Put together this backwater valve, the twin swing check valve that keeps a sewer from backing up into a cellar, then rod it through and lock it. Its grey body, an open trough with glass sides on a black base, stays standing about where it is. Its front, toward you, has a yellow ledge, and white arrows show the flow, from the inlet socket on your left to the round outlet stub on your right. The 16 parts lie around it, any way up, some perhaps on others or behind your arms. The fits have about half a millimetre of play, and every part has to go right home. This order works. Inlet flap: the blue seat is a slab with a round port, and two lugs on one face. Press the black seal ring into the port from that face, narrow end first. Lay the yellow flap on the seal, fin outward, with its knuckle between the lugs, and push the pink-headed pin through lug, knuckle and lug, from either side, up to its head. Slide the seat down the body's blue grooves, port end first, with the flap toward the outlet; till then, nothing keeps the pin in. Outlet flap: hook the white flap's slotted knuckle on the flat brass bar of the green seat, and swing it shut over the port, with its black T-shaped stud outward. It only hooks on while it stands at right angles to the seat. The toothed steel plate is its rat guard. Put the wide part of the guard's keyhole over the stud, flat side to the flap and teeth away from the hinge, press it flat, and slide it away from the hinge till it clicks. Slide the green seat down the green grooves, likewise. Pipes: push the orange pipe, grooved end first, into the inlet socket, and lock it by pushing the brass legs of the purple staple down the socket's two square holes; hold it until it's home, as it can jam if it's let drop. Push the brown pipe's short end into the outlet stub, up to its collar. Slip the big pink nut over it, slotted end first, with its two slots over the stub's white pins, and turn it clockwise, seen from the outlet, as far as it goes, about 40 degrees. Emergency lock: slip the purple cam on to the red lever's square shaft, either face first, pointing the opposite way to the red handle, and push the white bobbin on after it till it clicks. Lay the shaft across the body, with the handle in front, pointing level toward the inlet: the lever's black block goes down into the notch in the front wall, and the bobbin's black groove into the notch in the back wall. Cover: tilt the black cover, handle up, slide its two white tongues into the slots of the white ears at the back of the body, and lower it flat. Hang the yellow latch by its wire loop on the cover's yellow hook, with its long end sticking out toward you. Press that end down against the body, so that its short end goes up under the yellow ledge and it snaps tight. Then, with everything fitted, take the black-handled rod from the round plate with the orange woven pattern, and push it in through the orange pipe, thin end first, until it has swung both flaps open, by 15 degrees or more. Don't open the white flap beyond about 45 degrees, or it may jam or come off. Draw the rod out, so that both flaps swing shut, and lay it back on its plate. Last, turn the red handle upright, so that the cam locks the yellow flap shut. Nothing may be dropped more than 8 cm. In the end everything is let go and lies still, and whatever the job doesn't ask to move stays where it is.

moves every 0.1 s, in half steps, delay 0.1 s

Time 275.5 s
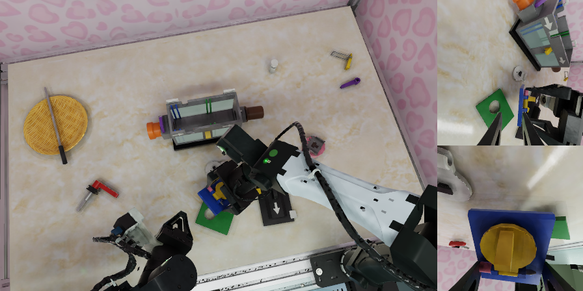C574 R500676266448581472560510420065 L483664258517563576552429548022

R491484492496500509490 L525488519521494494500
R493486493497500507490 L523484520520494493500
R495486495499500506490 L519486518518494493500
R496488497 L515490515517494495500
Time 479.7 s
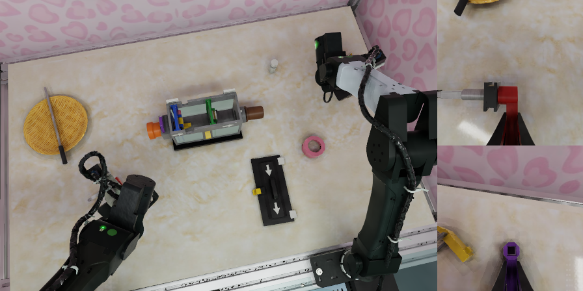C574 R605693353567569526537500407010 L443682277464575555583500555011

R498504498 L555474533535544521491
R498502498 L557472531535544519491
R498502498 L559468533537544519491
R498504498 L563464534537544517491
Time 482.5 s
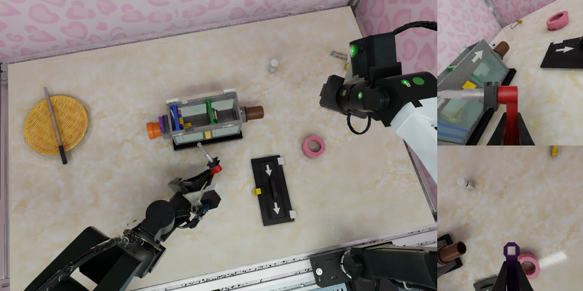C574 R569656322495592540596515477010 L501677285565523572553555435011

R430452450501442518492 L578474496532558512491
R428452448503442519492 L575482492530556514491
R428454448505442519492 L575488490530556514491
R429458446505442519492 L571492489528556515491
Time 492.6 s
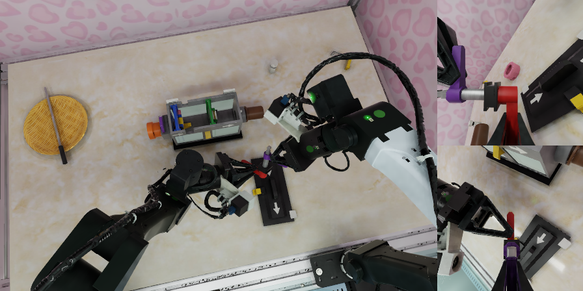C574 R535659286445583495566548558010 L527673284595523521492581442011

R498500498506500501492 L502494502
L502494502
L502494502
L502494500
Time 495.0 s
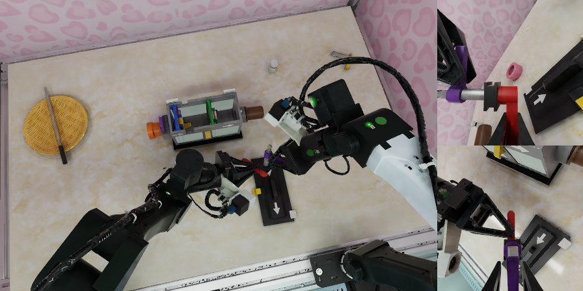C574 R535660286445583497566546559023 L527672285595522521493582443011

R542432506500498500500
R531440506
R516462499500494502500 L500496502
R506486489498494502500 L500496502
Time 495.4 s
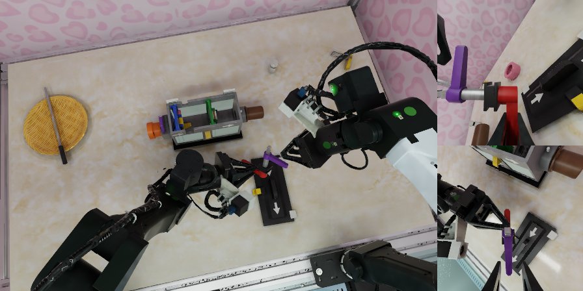C574 R540652288445583500568545558023 L527673284595523521493582443011

R501490494 L500496502
R500488502
R499488506
R499488506
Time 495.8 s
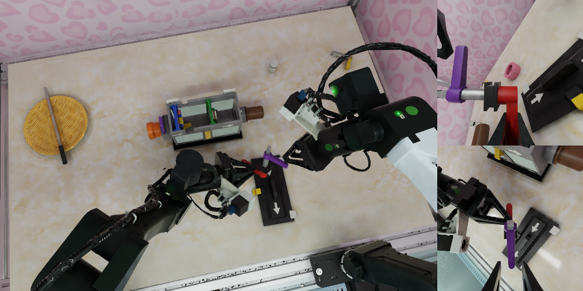C574 R541652286446584496567546559023 L527673284595523521493582443011

R499490508
R499494504
hold
hold
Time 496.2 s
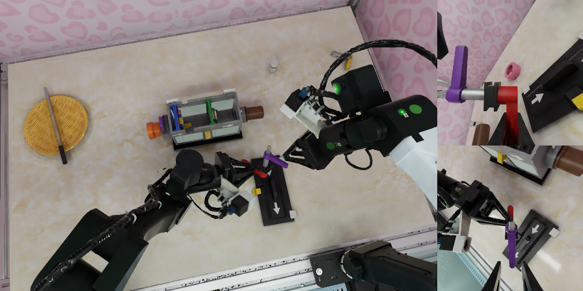C574 R541650286444583497566546559023 L527673284595523521493582443011

hold
R503512529505504497516 L475490503500498500491
R505524558507508493516 L450482505498496502491
R507534581512512490508 L432476506
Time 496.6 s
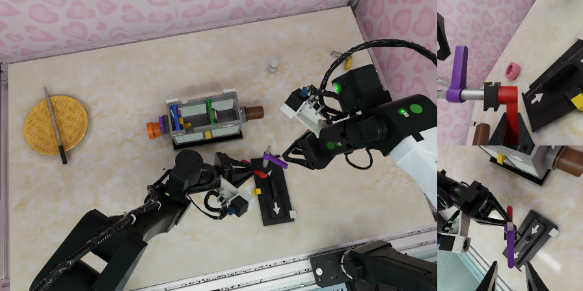C574 R541650288444583498566546559034 L526672284595523521493582443011

R509540595515514486500 L428476517491490502491
R512542600519516483500 L435484520485486505491
R514538602520518481500 L443492520478482508491
R515540605520520481500 L446494527474480509491
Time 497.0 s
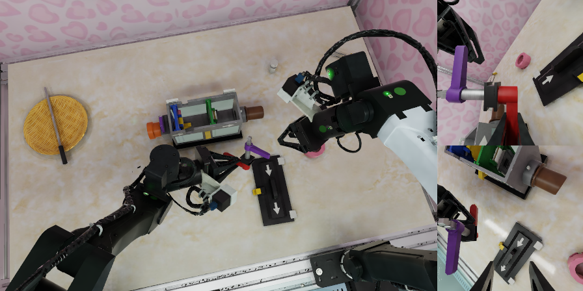C574 R541656299447585503570541559038 L515665288593523528497582443011

R517540607520520481500 L443496534470476511491
R519540605520520481500 L441498544468472510491
R519538607520522481500 L448494549470472509491
R519538607522522482500 L454488550474474507491
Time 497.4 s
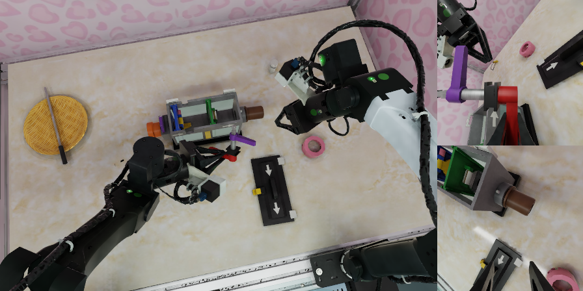C574 R542661312453588512576533557038 L507662292589529534500577436011

R519536607522522482500 L459488547476476508491
R519538607522522482500 L462492540479478506491
R520536610522522482500 L467492537479480506491
R520536610522522482500 L469494533481480505491
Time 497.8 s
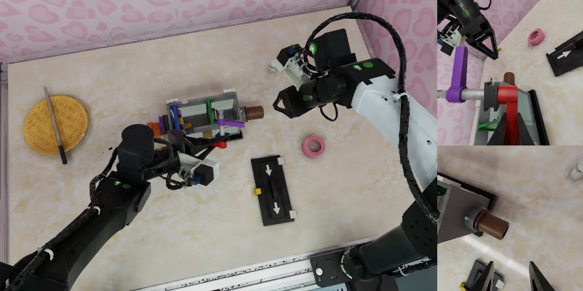C574 R543667326460589521581524554038 L501659298585534541504572430011

R520534610522524482500 L479496527485484503491
R522534610522524482500 L484496519489488502491
R521532604522524482500 L491498515492492501491
R520522577517520485500 L493494515494494501491
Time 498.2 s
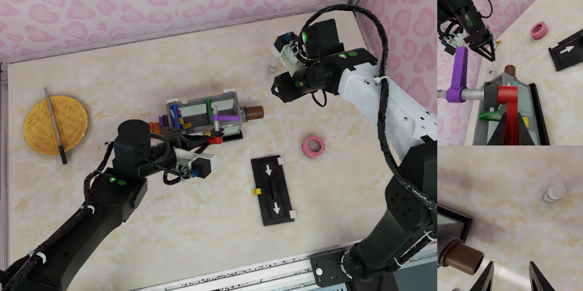C574 R544673340468590530586515549038 L499659299582538542506568427011

R520520569517518487500 L493492517496494499491
R517516564514518488500 L493490517498494500491
R516516568516518489500 L493494515498494500491
R517518560514516488500 L497500507
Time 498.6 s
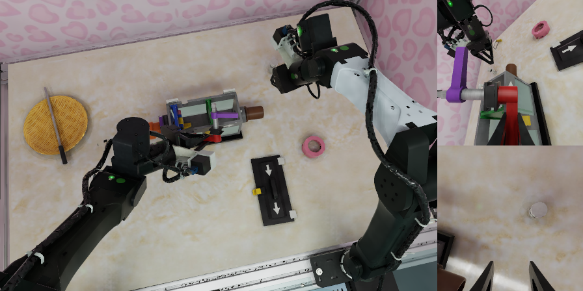C574 R545676348473589535588508546038 L498658301581538543508567426011

R516514548512514490500 L499502504
R514510543512514492500
R515508541512514492500
R513510541512514492500
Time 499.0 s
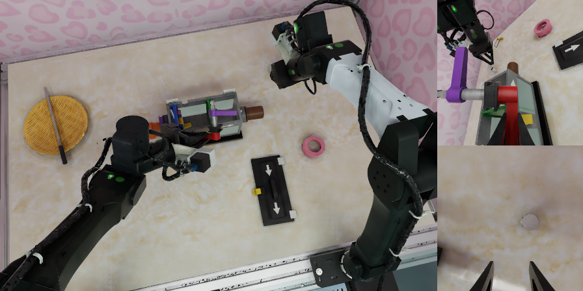C574 R546678352476589538589505545038 L498658301581539544509566426011

R513512541509514494500
R513512541509514494500
R513510539509514494500
R515508531509512494500
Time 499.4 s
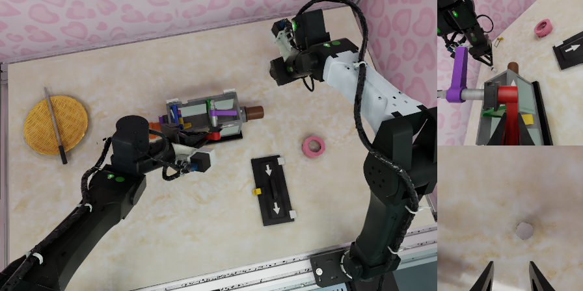C574 R546679355478589540590503543038 L498658302581539544509566426011

R513506527509512494500
R512504525509512496500
R512506523509510496500
R510506522507510495500
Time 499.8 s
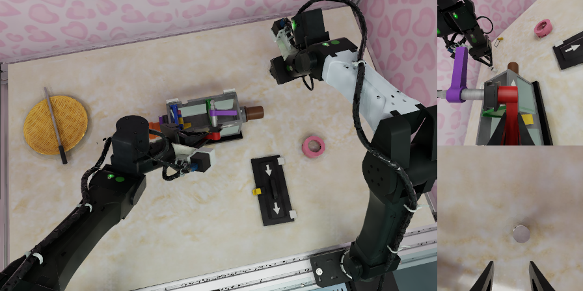C574 R546679357479589541590502542038 L498658302581539544509566426011

R512506521507510495500
R509506516505508497500
R506502511505506497500
R503500507
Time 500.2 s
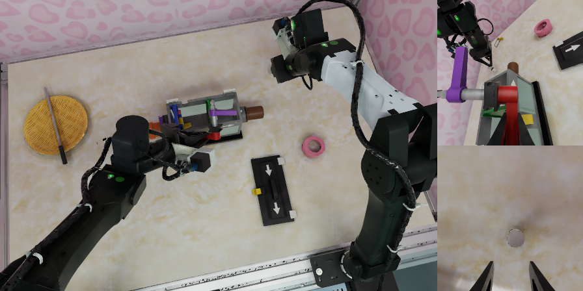C574 R548680358481588543592500540038 L498658302581539544509566426011

R501498504
hold
hold
hold
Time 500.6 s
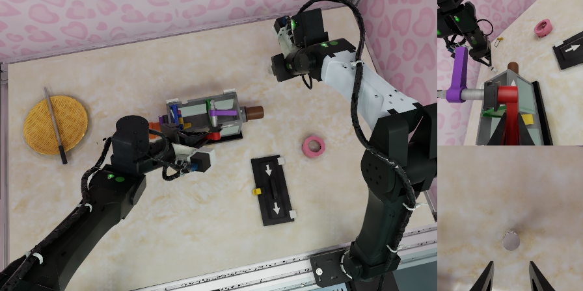C574 R548680360483588545592499538038 L498658302581539544509566426011

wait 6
R493514503
R490524508498496500500
R489534516498494498500
R490532521500494498500
R493518515502494498500
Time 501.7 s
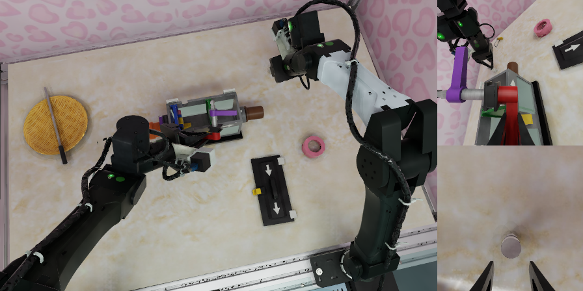C574 R548684361483589543592499538038 L498658302581539544509566426011

R493510515504494499500
R493504517506494499500
R491506517506494499500
R491510515504494499500
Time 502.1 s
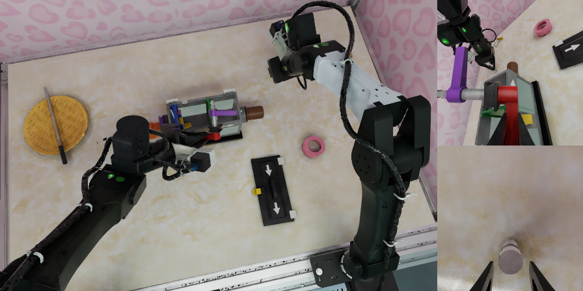C574 R547687362483589543592498539038 L498658302581539544509566426011

R494510513502494498500
R491510515504496499500
R492508513
R494504509
